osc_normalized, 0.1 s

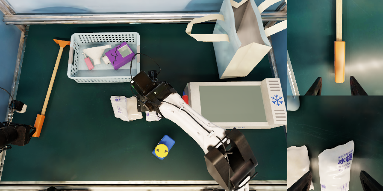R 365 -34 46, 22 0 -98, 6 -100 1, 81. L 257 451 71, 34 -7 -94, -17 -99 1, 46. Camera 150 -1 853, 29 1 -96, 0 -100 -1

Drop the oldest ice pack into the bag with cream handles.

[0.007, 0.002, -0.019, 0.000, 0.000, 0.000, -0.77, 0.000, 0.000, 0.000, 0.000, 0.000, 0.000, -0.01]
